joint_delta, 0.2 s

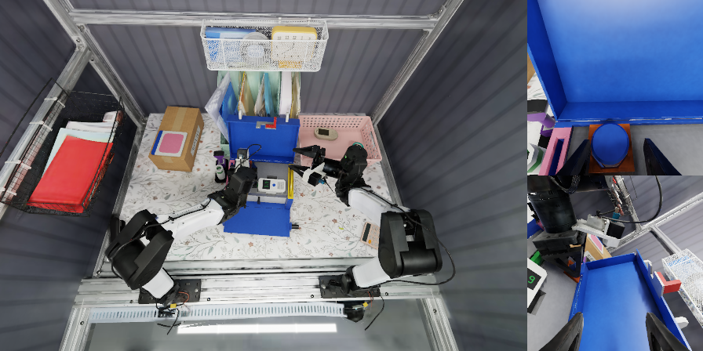R joints 4 96 48 42 -68 -65, 382 -121 228, 32 95 -1, 50 -16 85, 57. L joints -43 102 57 16 -31 -16, 414 46 135, 90 -11 -42, -12 -99 2, 50. Camera 1 1 850, 46 -2 -89, -3 -100 1

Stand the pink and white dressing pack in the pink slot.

R500500500500500500501 L509411488424496554501
